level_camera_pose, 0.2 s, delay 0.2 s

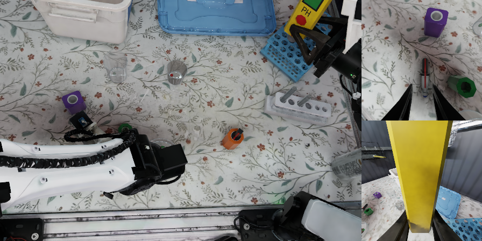R 280 444 364, -69 11 71, 72 3 69, 35. L -99 663 161, -39 82 42, 74 1 67, 36. Camera 694, 11 93 35, 99 -11 0
R570611341431511571572503569035 L475666290461582542574501567036

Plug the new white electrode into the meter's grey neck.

R570611341431511571572503569000 L475669292463582543575499567036
